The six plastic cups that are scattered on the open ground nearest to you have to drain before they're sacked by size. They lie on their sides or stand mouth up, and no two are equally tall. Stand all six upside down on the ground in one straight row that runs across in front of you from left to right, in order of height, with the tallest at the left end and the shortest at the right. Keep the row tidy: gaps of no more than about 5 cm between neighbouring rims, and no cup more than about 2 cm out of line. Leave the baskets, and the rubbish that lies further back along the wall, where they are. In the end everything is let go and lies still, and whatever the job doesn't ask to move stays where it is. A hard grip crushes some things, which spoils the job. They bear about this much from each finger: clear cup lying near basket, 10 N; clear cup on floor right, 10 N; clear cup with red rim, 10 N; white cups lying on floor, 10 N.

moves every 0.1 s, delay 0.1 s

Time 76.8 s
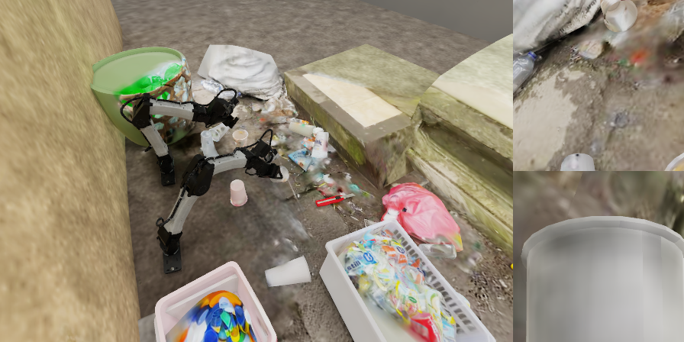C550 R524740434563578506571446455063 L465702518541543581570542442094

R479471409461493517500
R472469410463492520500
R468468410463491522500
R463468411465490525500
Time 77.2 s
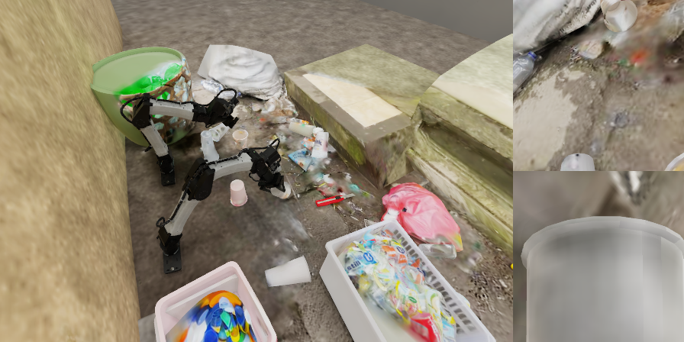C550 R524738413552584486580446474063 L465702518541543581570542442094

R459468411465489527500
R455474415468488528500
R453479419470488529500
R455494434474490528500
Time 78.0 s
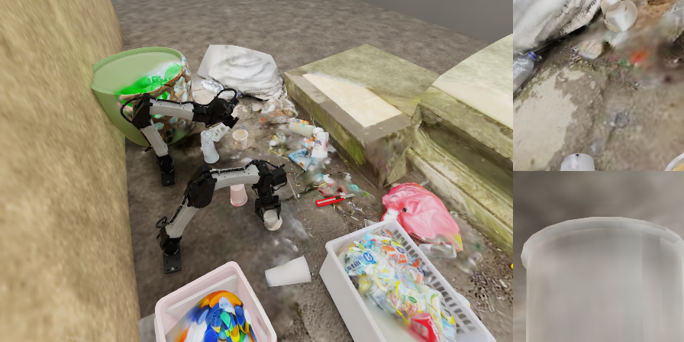C550 R514739375523586454597478507063 L465702518541543581570542442094

R476517482488498516500
R476511483489499514500
R477502483490499512500
R477498484491499511500
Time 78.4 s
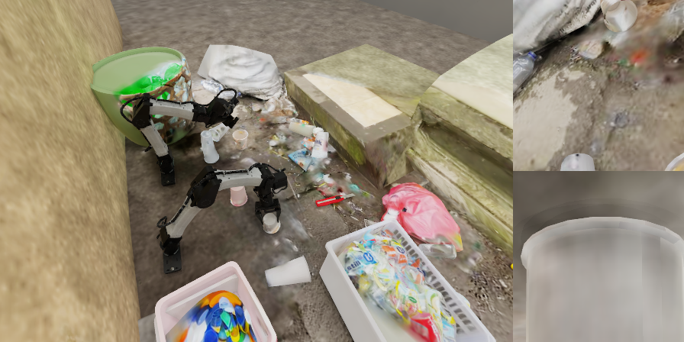C550 R513744374519585452598483510063 L465702518541543581570542442094

R478497484491499511500
R478497484491499510500
R478497484491500510500
R477498484491500510500
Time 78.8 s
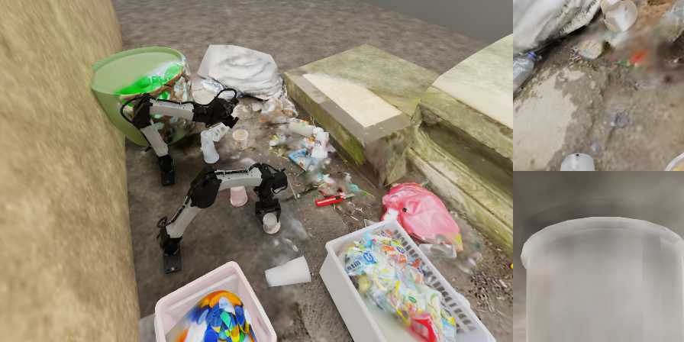C550 R513744374519585452598484510063 L465702518541543581570542442094

R478497484491500510500
R478498484491500510500
R478497484491500510500
R478497484491500510500
R477497484491500510500
R477498484491500510500
R478497484491500510500
R478497484491500510500
R478497484491500510500
R478497484491500510500
R478497484491500510500
R478498485491500510500
R479499486492500510500
R482499489494500509500
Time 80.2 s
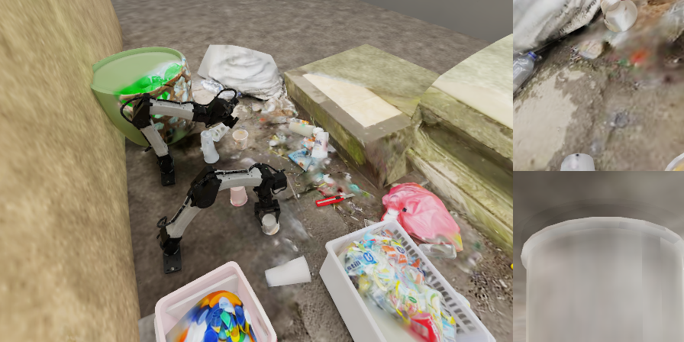C550 R512743373518584449598486511063 L465702518541543581570542442094

R484499492496500507500
R485500493496500507500
R486500493496500507500
R487498493497500506500
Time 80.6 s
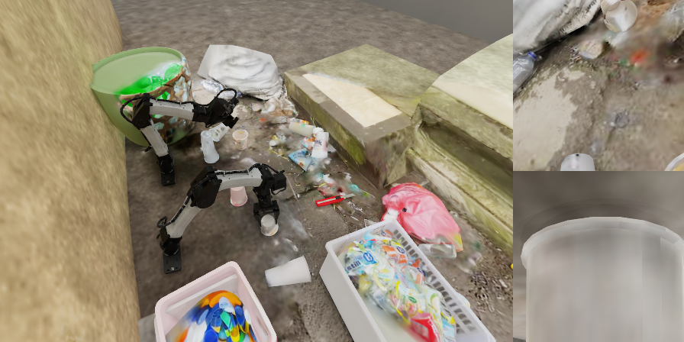C550 R511744372516583447599488511063 L465702518541543581570542442094

R487498494497500506500
R487502494496500507500
R487505493496500508500
R486506493496500508500
R487508493495500509500
R487508493495500509500
R487508494495500509500
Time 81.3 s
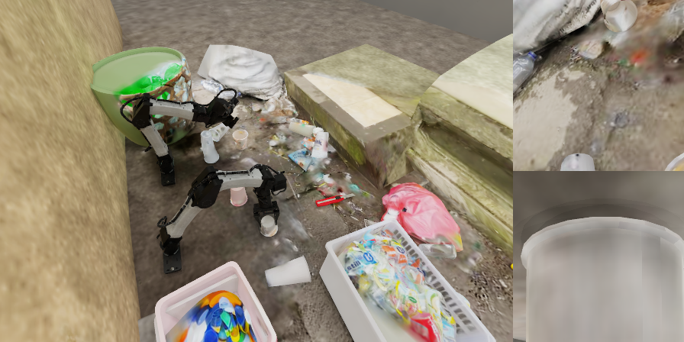C550 R511745371515583446599490511063 L465702518541543581570542442094

R488507494496500509500
R489505495496500508500
R490504496496500507500
R491505496497500507500
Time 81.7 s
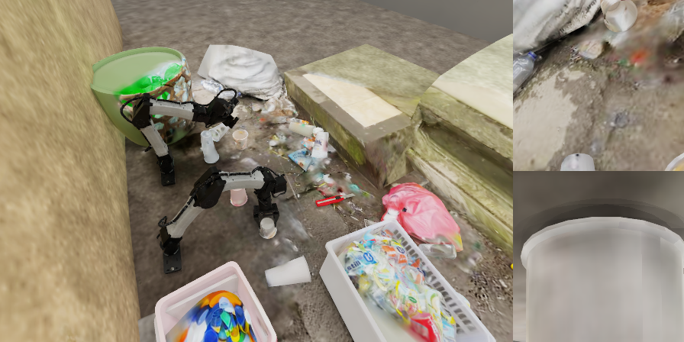C550 R510748371512582444599493512063 L465702518541543581570542442094

R500500500500500500500
R500500500
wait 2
R497498499
R495496498
R493495497
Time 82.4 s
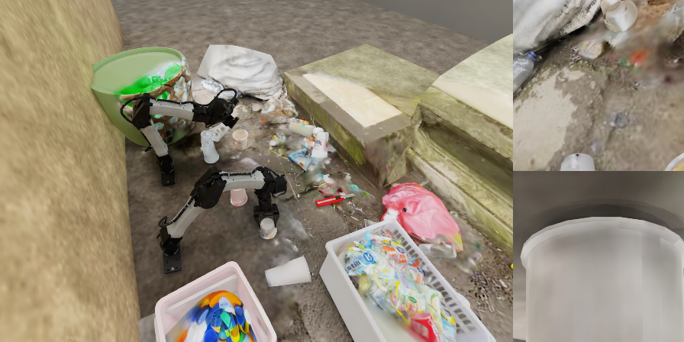C550 R510748370512581443599493512063 L465702518541543581570542442094

R491493496
R500500500500500500500
R500500500
hold
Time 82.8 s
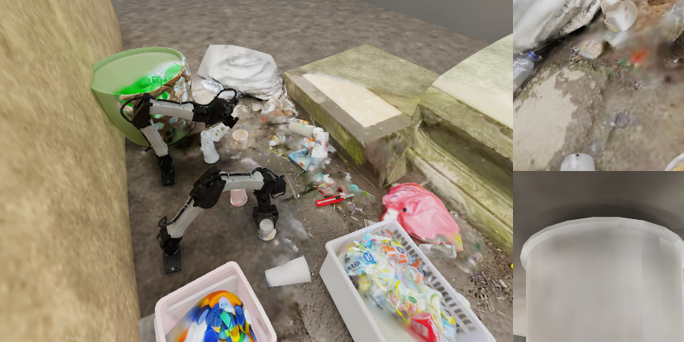C550 R509749369512581442599494512063 L465702518541543581570542442094

hold
R501499501500500500531
R501500501500500500531
R500499500500500500518
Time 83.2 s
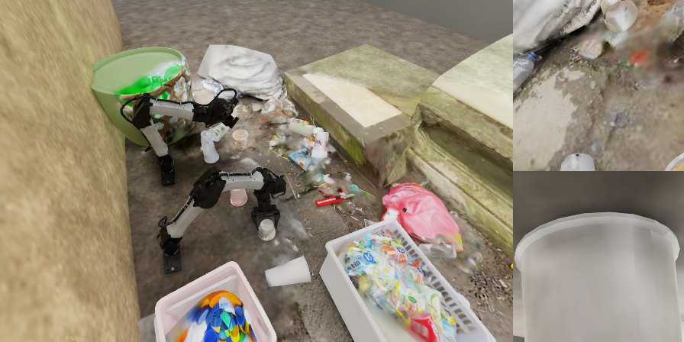C550 R510749369513581442599493512085 L465702518541543581570542442094

hold
hold
R498499500
R498495500 L506498497500498498500
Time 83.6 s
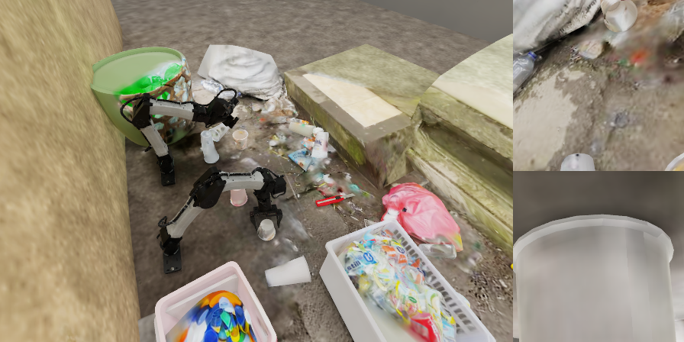C550 R510749370513581443599492512093 L465702518541543581570542442094

R498491500500500500500 L512496493500497496500
R498481499502501497500 L522511484500493491500
R499472498503501494500 L532527476500490487500
R501463493508506491500 L533546470501488483500
R503455488512511487500 L528556468502486479500
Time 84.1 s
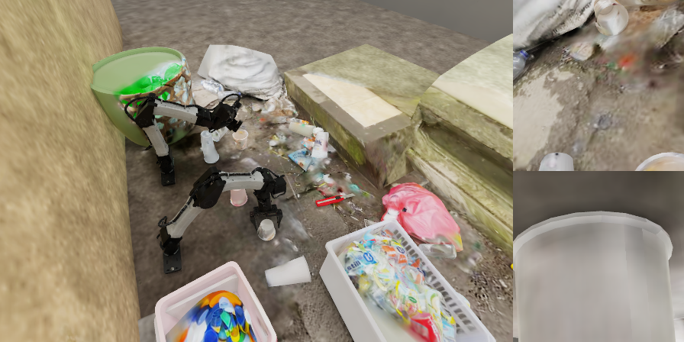C550 R510749369514581443599492512093 L469704513541540582574538444094

R506455481518518484500 L515559467503485476500
R507461478522523483500 L508558467503485474500
R509469476525528482500 L500554469504487472500
R510475476528530482500 L495551471504488472500
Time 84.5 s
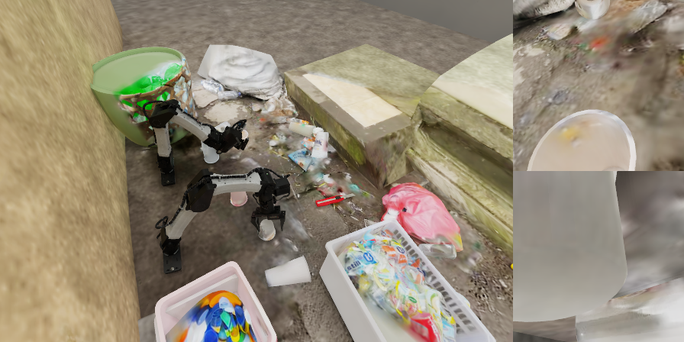C550 R513737361516586451597478493093 L476727499539532586584526452094

R512478477530531480500 L491545479503490476500
R513477477531532478500 L491538485502491479500
R514477477531532477500 L492526492502493484500
R517476478531531475500 L493520495502494488500
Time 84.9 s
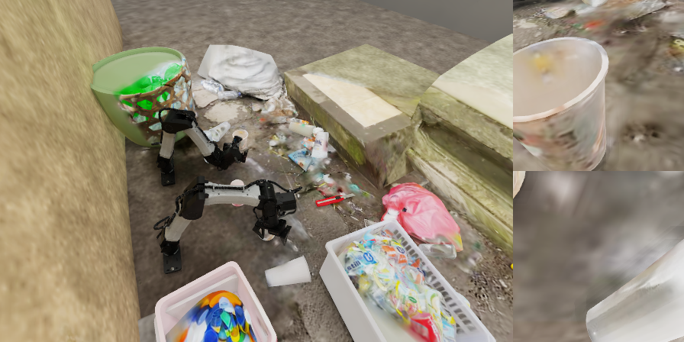C550 R516734348516593466585470457093 L475742492539523589590511458094

R519478477531530474500 L495513497502496493500
R520478475531530473500 L496509498502497496500
R521478474530529472500 L495508499
R521477473529528470500 L495510499
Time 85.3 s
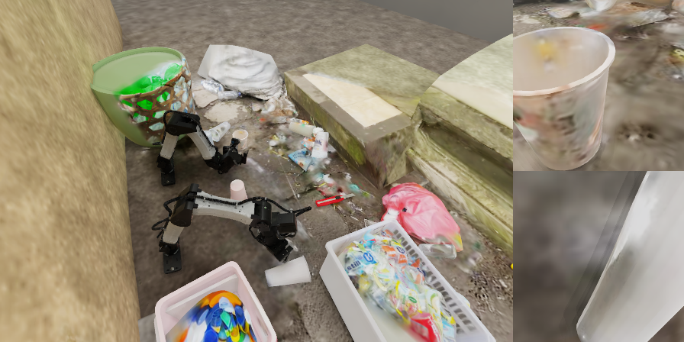C550 R519733335525595482559471425093 L475743491538519591592502461094

R520477478526523471500 L494512499501499503500
R520475482523519472500 L495512499501499504500
R520473491518513476500 L495512499501499504500
R519473497514509479500 L495512499501499505500
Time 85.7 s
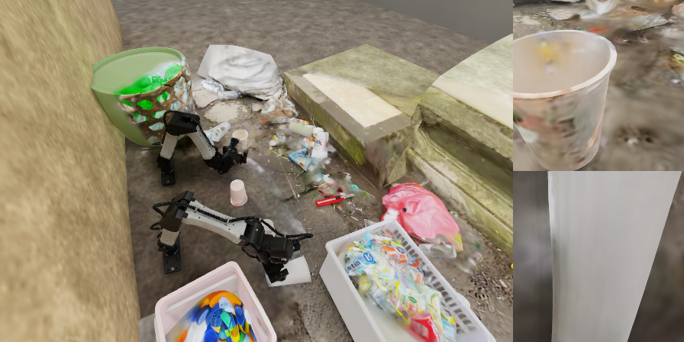C550 R520734323538592492531480407093 L475743491538518591592500462094

R517473504510504483500 L495512499502499505500
R514474508507501486500 L495512498502499505500
R512474509505500488500 L495512499502499505500
R510475509504500489500 L495512499502499505500
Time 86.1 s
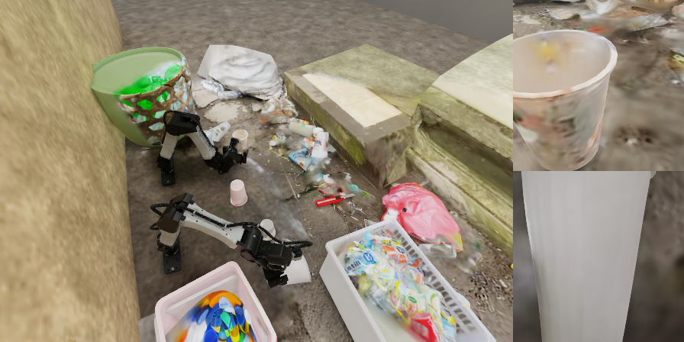C550 R522734321544590496524484404093 L475743491538518591592499462094

R509475508504500489500 L495513499502499506500
R508476508504499490500 L495512498502499506500
R508476508503499490500 L495512498502499505500
R508476507503499490500 L495513499502499506500
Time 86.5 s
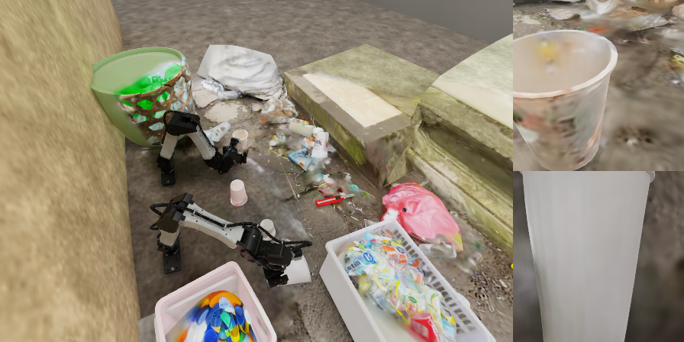C550 R522733322545589496523484404093 L475743491538518591592499462094

R508476507503499490500 L495513499502499506500
R508476507503499490500 L495513498502499506500
R508475507503499491500 L495513498502499506500
R507475507503499491500 L495512498502499505500
R507476507503499491500 L495513498502499506500
R507476507503499491500 L495513498502499506500
R507475507503499491500 L495513498502499506500
R507475507503499491500 L495513498502499506500
R507475507503499491500 L495513498502499506500
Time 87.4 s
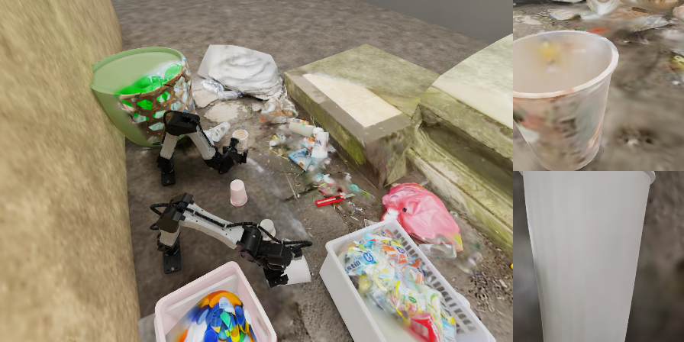C550 R522733322545589497523484404093 L474743491537518591593499462094

R507475507503499491500 L496511499501500505500
R507476507503499491500 L497507500501500504500
R507478506502499491500 L498503501
R506485504502500494500 L498502501
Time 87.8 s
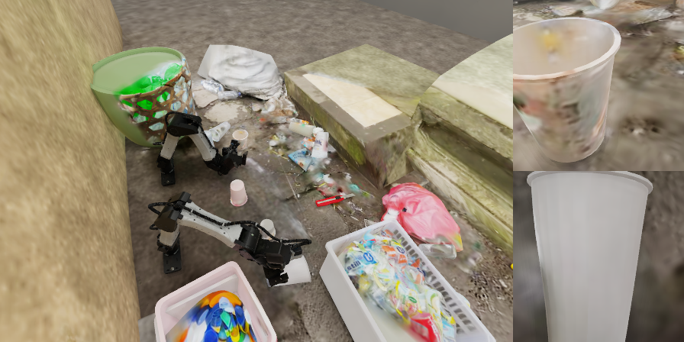C550 R523730323549587498523485404093 L474745490537518591593502462094

R505493503502500496500 L498502500
R503497503502500497500 L498502501
R503497503 L498502501
R503497502 L498502501
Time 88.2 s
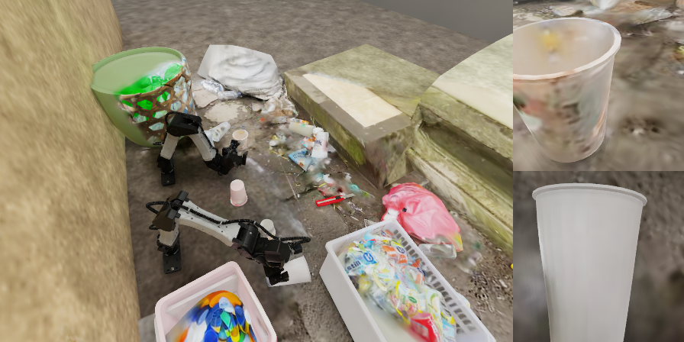C550 R524728323551586498523485404093 L474745490537518591593502462094

R503497502 L498502501
R503497502 L498502501
R503503501501500499500 L499503506500498502500
R502510501502501501500 L500504512500496501500
R500524500503501505500 L501505526500492501500
R498539499504501508500 L503504537500489498500
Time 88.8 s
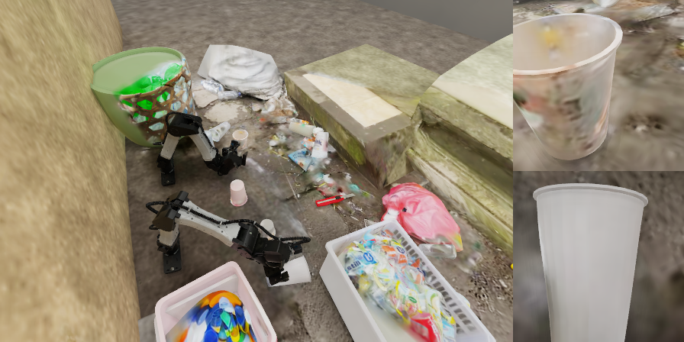C550 R524728323551586499523485404093 L473747491536519592593505463094

R498543499504501509500 L504500535500490497500
R495551499505502511500 L504499534500490496500
R495549500505502511500 L506498530500492495500
R495545500504501510500 L508497530500492495500
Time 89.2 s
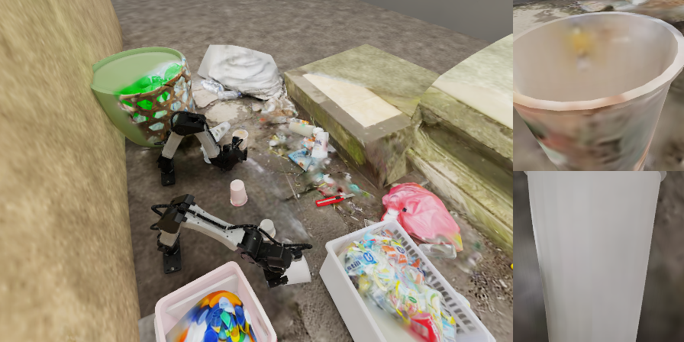C550 R522737322544590500523489403093 L472749502525519595596505474094

R496538501504501508500 L506497525500493495500
R497534501503501507500 L506496521500494495500
R498531501503501506500 L507496517500496496500
R498531501503501506500 L506497516500496496500
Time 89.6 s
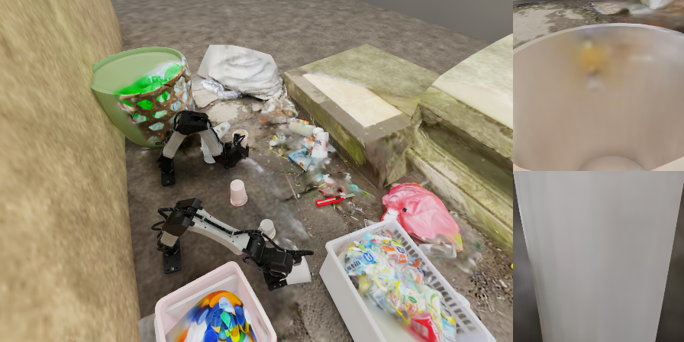C550 R521744322539592502523492403094 L473750509519518597598504480094

R498530501503501506500 L505497516500496497500
R499527501503501505500 L506497514500497496500
R499524501503501505500 L506497512500497497500
R499523501502501504500 L505497511500497497500
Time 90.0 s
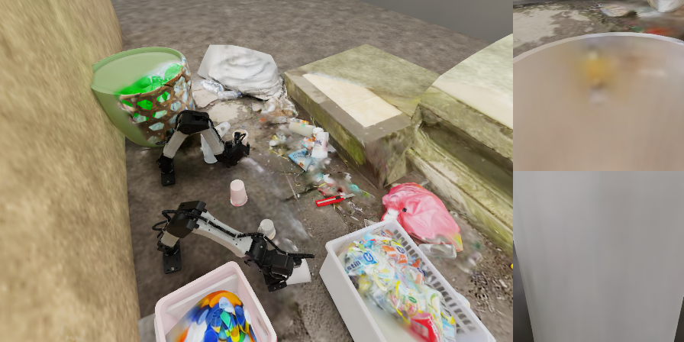C550 R521749322535593503523494403094 L473750512516518597599503484094

R500523501502500504500 L505497512500497497500
R500522501502500504500 L504498513500497497500
R500521501502500504500 L504498511500498498500
R500518501502500504500 L504498508
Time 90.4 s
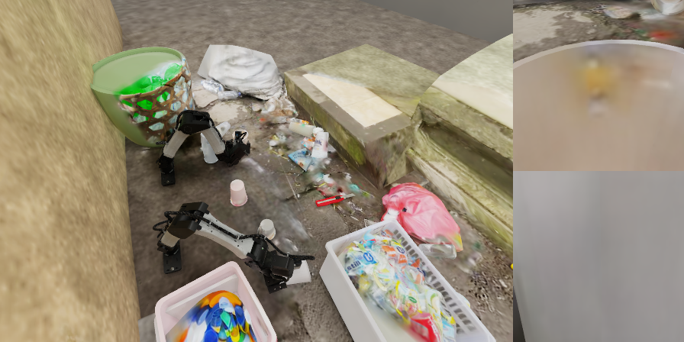C550 R521751322534594503522495403094 L473751514514518597599502486094

R501515501502500503500 L505496505
R501513501 L505496505500499497500
R501513501 L505496505500499497500
R501513501 L505496505500499497500
R501512501 L505496505
R501512501 L505496505
R501512501 L505496505
R501512501 L504496505
R501512501 L504497505
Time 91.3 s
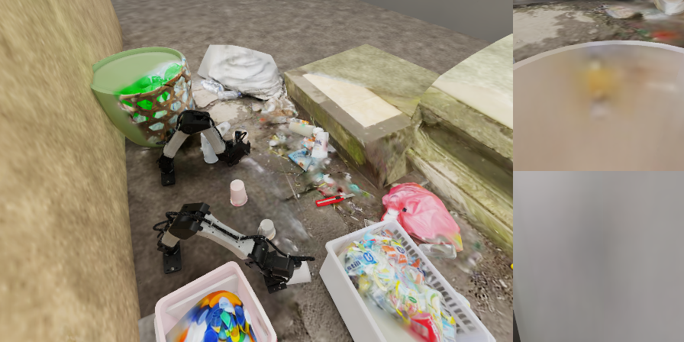C550 R520753322533594503523496403094 L473751515513518597599502486094

R501510501 L504497505
R502505501 L504497505
R503499500 L504497505
R503498500 L504497505
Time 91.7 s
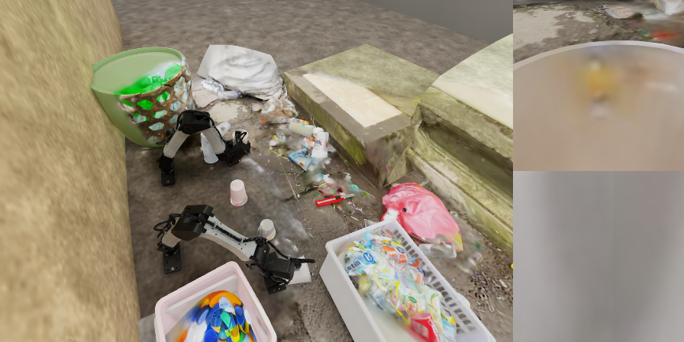C550 R520756323530595504523497403094 L473751515513518598599502486094

R503498500 L503497504
R502499500 L502498503
R502499500
R502499500
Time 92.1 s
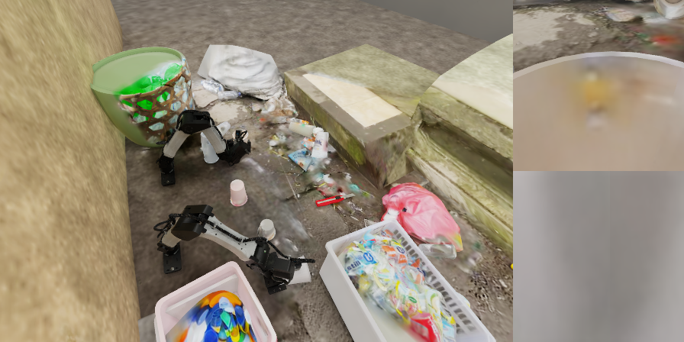C550 R520756323530595505523497403094 L474750516513517598599500487094

R502499500
R502499500
R502499500
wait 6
L501500500500501500495
L501500499500501500495
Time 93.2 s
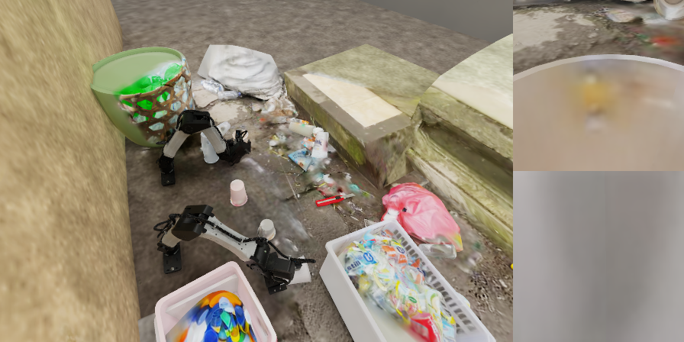C550 R520755323531595505523498403094 L474750516513517598599500487093

L501500499500501500495
L501500500500500500495
L501500500500500500495
L501500499500501500495
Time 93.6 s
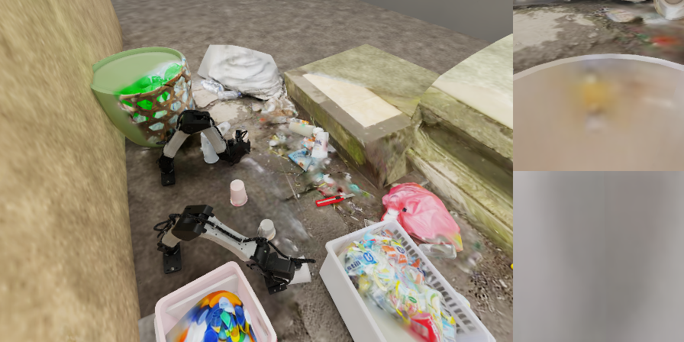C550 R520755323531595505523498403094 L474750516513517598599500487087

L500500499500501500495
L500500499500501500495
L500500499500501500495
L500500499500501500495
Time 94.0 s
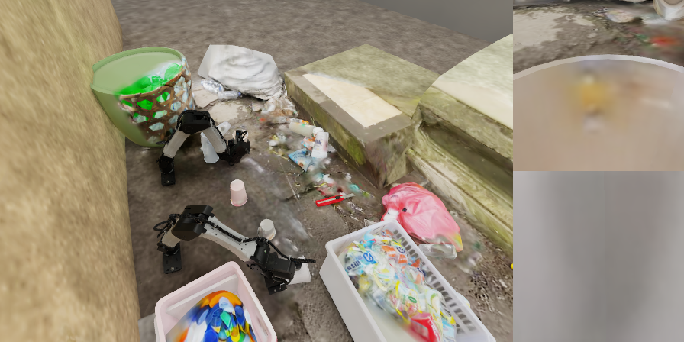C550 R520755323531595505523498403094 L475750516513517598599500487079

L499500499500500500495
L499500499500500500495
L499501499500500500495
L500494499500501499509
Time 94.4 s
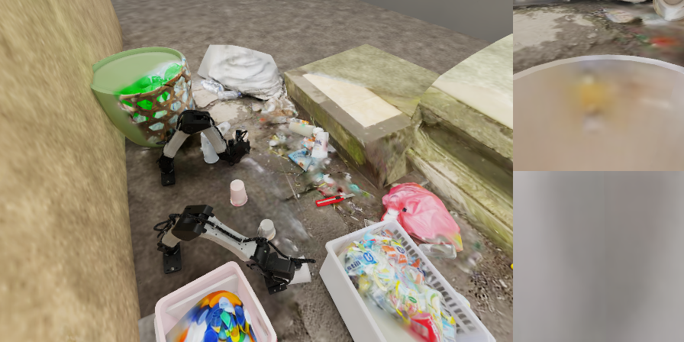C550 R520755323531595505523498403094 L475750516513517598599500487078

L500487499500501497500
L510477497498505500500
L520468494496509503500
L533462488492516511500
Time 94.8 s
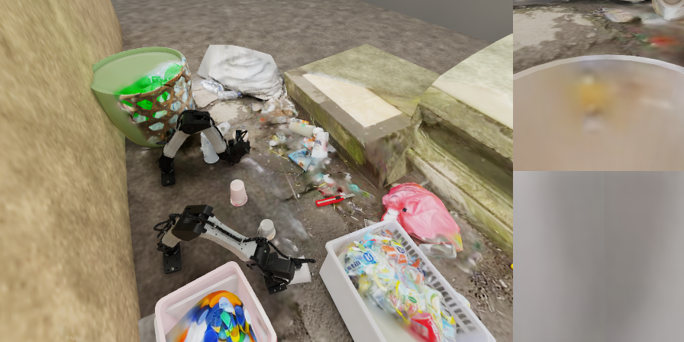C550 R520755323531595505523498403094 L475749516514518597599500486078

L543459483490520517500
L542466478487524523500
L537476472486527529500
L528486464484529533500
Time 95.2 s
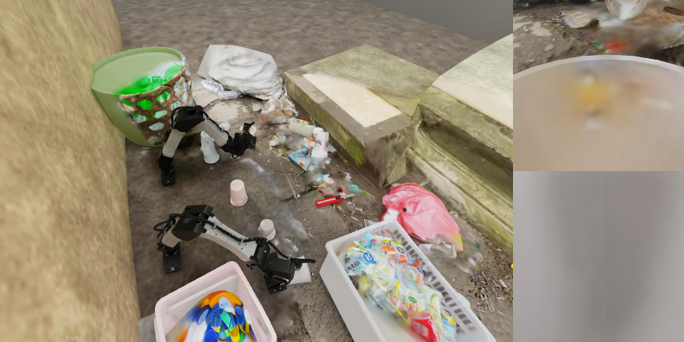C550 R520755323531595505523498403094 L486740515523526594596506474078

L523490460484530534500
L517492455483531533500
L511492453482531533500
L504494449481531532500
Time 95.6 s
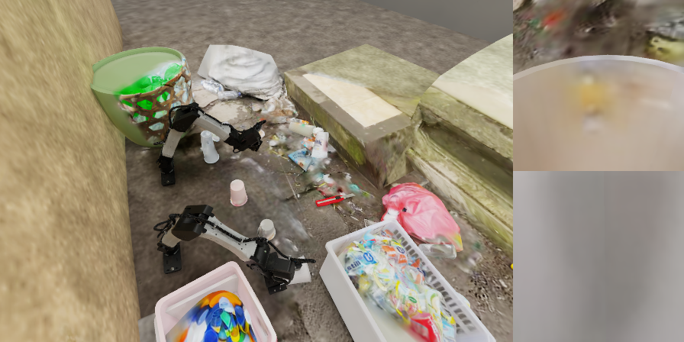C550 R520755323531595505523498403094 L496738505536551578579528445078

L498495446480531532500
L490499442479531532500
L484503440478532532500
L476509438477531532500
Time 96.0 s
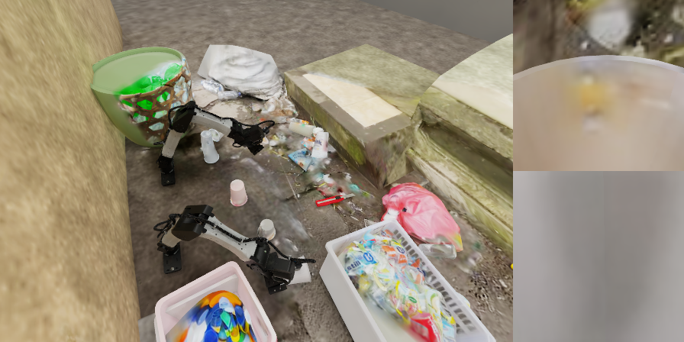C550 R520755323531595505523498403094 L498737493537574556552534422078

L470515436475531532500
L465519436475530531500
L462522437475528530500
L461522442476525528500
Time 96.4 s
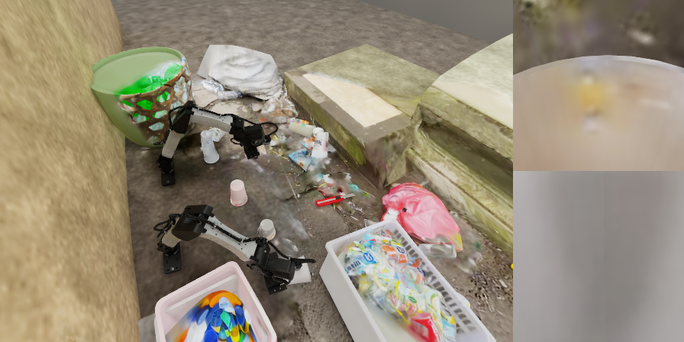C550 R520755323531595505523498403094 L494739478528591530522524406078

L463518446477522525500
L467514454480518521500
L471511461483515518500
L477511470487511514500
